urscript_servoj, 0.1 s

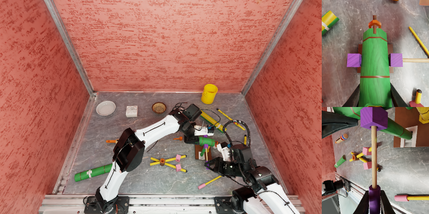R joints 18 32 26 -47 -31 40, 148 -170 121, 35 64 -69, -7 -71 -70, 14. L joints -51 124 109 -50 22 39, 279 -136 128, -5 -54 -84, -100 9 0, 38. Camera -116 61 883, 63 -1 -77, 0 -100 1
servoj([0.3062, 0.5630, 0.4622, -0.8136, -0.5347, 0.6978]) # right
rq_move(217) # right
servoj([-0.8865, 2.1654, 1.9109, -0.8705, 0.3914, 0.6756]) # left
rq_move(153) # left

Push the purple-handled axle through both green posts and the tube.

servoj([0.2773, 0.6048, 0.4758, -0.8043, -0.5550, 0.6750]) # right
rq_move(255) # right
rq_move(255) # left
